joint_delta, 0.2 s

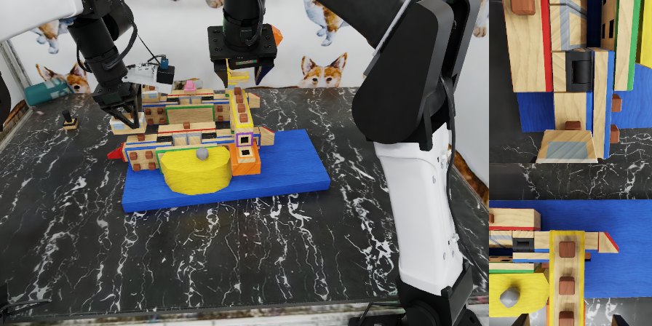R joints 38 118 135 -90 11 33, 357 -58 243, 35 3 -94, 9 -100 0, 51. L joints -15 122 119 -84 11 72, 392 157 145, 0 -21 -98, -100 -4 1, 31. Camera -158 -35 505, 74 -4 -67, -6 -100 0

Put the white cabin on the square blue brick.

R500500500500500500501 L493484457531495484469
